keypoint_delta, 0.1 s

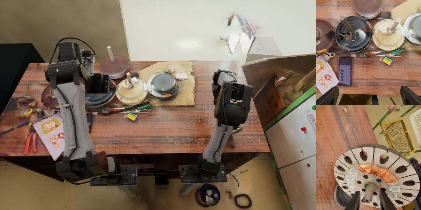R 336 815 386, 33 75 -57, -35 -47 -81, 31. L -243 575 431, -2 87 49, 100 0 4, 92. Camera 898, 0 86 52, 100 0 0

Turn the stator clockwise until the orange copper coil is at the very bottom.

R501506500504494494506498502 L500500500
